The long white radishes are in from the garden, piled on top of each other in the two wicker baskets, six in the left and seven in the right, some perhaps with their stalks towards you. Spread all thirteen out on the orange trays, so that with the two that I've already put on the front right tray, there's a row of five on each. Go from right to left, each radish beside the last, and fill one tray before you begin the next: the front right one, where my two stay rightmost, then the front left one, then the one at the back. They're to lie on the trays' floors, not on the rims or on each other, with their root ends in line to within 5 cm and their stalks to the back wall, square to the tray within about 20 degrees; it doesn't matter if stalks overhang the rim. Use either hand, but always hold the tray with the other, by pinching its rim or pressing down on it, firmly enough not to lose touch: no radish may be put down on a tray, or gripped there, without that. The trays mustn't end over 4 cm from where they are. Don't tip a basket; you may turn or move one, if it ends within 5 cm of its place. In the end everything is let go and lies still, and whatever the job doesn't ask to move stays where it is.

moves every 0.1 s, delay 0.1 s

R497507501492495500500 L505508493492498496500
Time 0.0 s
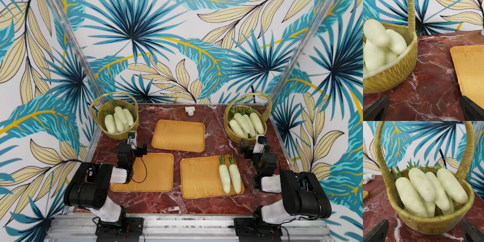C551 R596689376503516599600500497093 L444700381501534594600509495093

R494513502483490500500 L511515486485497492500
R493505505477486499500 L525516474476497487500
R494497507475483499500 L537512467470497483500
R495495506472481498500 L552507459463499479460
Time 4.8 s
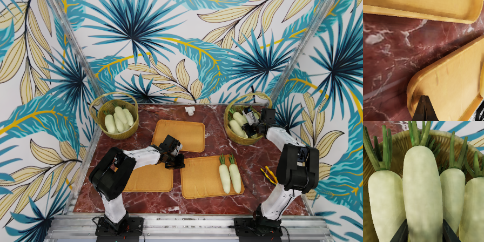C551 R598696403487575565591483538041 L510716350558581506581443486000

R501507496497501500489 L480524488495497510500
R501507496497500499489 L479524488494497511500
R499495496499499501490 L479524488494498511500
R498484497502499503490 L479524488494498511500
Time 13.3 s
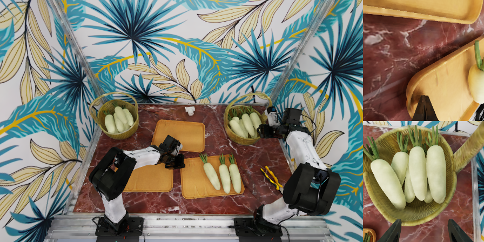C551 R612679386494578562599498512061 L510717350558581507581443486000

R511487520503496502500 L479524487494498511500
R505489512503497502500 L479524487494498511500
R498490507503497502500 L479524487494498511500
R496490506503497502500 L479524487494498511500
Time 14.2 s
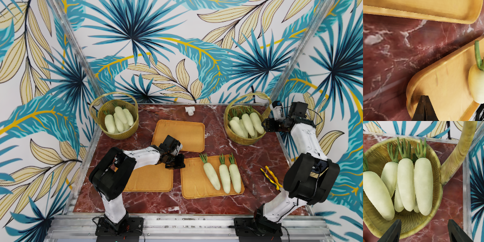C551 R619677393493577563599499512061 L510717350558581507581443486000

R497495504 L479524487494498511500
R498499502 L479524487494498511500
L479524487494498511500
L479524487494498511500
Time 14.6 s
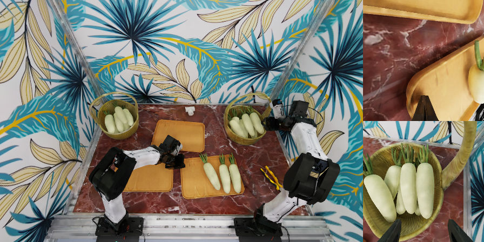C551 R618675395491576565599499514061 L510717350558581507581443486000

L479524487494498511500
L479524487494498511500
R504502503500501492493 L479524487494498511500
R508504507501501484493 L479524487494498511500
R508508511501501474495 L479524487494498511500
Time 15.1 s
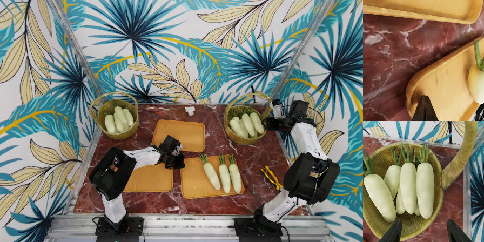C551 R619675395493576565599497514057 L510717350558581507581443486000

R504512515502500469500 L479524487494498511500
R498518515501499473500 L479524487494498511500
R498519515501500479500 L479524487494498511500
R501522517500502487500 L479524488494498511500
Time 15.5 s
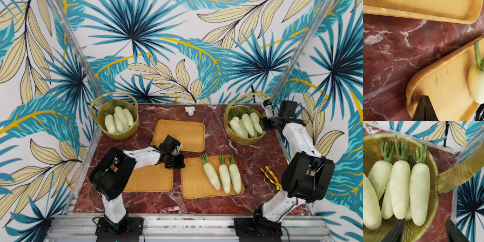C551 R617679399508575565595475518055 L510717350558581507581443486000

R501529517499502494500 L479524487494498511500
R504534513499502497500 L479524487494498511500
R507534508500501498500 L479524487494498511500
R509531504 L479524487494498511500
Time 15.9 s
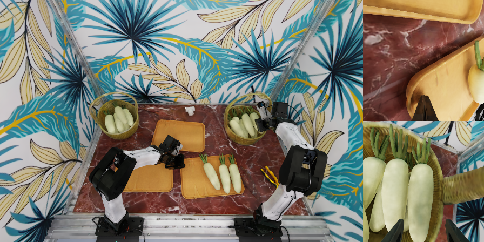C551 R617688403512576564593470519055 L510717350558581507581443486000

R511530502501501499500 L479524487494498511500
R509524501 L479524487494498511500
R508518499500502499500 L479524487494498511500
R505510499 L479524487494498511500
